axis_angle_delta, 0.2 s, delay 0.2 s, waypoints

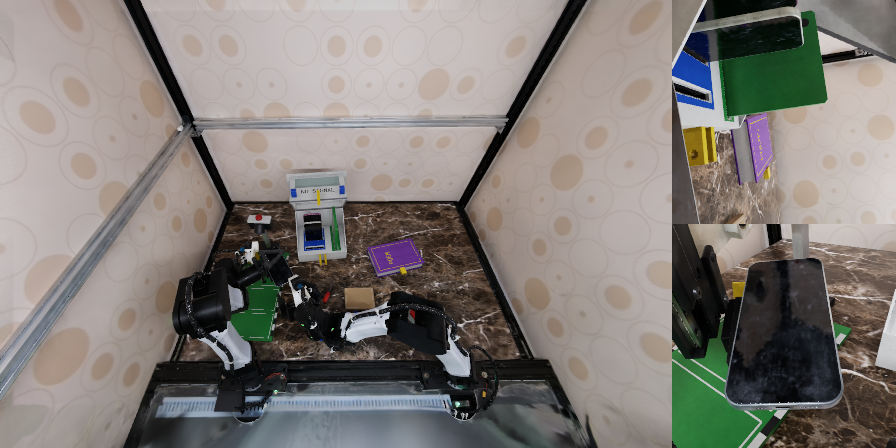R 237 203 109, 79 56 -26, 55 -83 -10, 90. L 338 247 143, 58 -81 -4, -11 -13 98, 95. Camera -130 60 887, 64 -1 -76, -1 -100 0

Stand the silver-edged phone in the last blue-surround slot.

right position: 1.7 1.0 -0.8; rotation: -0.88 -0.42 -0.23 4.2; gripper: 9.0
left position: 0.0 0.0 -0.1; rotation: -0.78 0.56 0.29 0.3
